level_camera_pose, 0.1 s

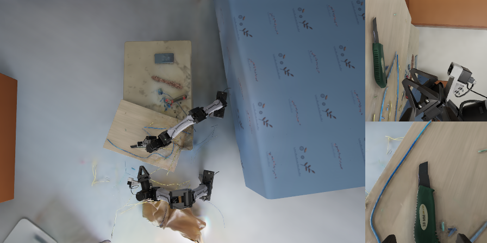R -257 1404 37, -68 73 -5, -8 -1 100, 62. L -274 1355 -122, -27 8 96, -6 -100 7, 31. Camera 1496, 0 99 14, 100 0 0
R436851259432573495492499600062 L432839220473508596494400507031

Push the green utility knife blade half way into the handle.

R439845260432573495492499600062 L432839220473509596494400507031
